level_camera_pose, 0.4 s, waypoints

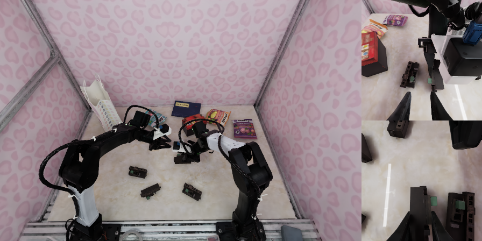R 6 821 442, -60 80 1, -1 -1 100, 30. L -69 752 484, 84 54 0, 1 -2 -100, 31. Camera 880, -1 76 65, 100 1 0
R502705361440580501499499600030 L483688371584554500501498400031

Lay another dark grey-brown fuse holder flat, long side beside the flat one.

R501690362437565544499444583000 L483688371584554500501498400032
